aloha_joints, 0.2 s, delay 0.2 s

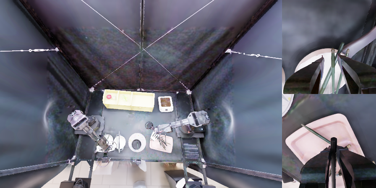R joints 11 0 34 8 51 44, -92 -155 69, -12 5 -99, 79 -60 -13, 3. L joints -45 2 39 -12 61 45, -201 315 52, 1 27 -96, -11 96 27, 20. Camera -216 3 1248, 44 -1 -90, 2 -100 2
[-0.778, 0.030, 0.682, -0.209, 1.057, 0.791, 0.33, 0.193, 0.003, 0.598, 0.132, 0.882, 0.776, 0.05]

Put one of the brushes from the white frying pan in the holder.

[-0.778, 0.030, 0.684, -0.212, 1.055, 0.797, 0.29, 0.193, 0.003, 0.598, 0.132, 0.882, 0.776, 0.00]
